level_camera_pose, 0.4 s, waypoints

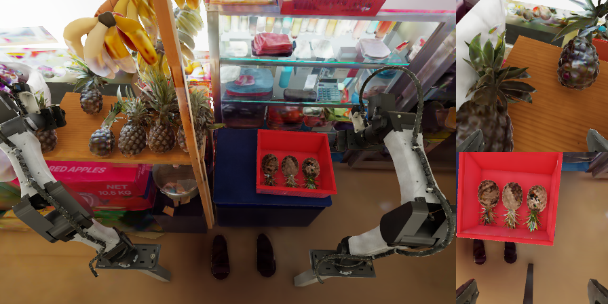R 415 697 480, -2 93 37, 100 1 1, 93. L -592 611 540, -23 57 78, 96 0 29, 88. Camera 1555, 0 84 55, 100 0 0
R604674370498593537600501501093 L352653385477557578596500529088

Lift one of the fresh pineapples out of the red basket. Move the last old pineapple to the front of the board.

R594709391500597523600501497093 L364665410493564577600501508088
